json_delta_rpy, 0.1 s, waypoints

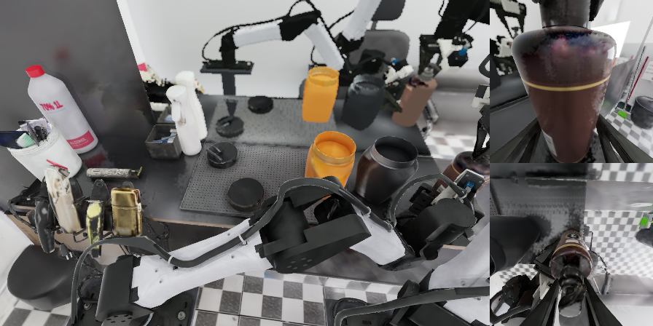R 300 -421 172, 4 1 -100, 0 -100 -1, 32. L 293 -411 54, 76 -64 -5, -64 -76 -1, 71. Camera -105 -2 539, 69 10 -72, 10 -99 -4

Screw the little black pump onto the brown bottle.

{"right": {"position": {"x": -1.0, "y": 2.0, "z": -9.3}, "rotation": {"roll": -0.1, "pitch": 1.5, "yaw": -15.0}, "grip": 0.24}, "left": {"position": {"x": 0.1, "y": -0.1, "z": 0.1}, "rotation": {"roll": -0.1, "pitch": 0.0, "yaw": 0.4}, "grip": 0.71}}
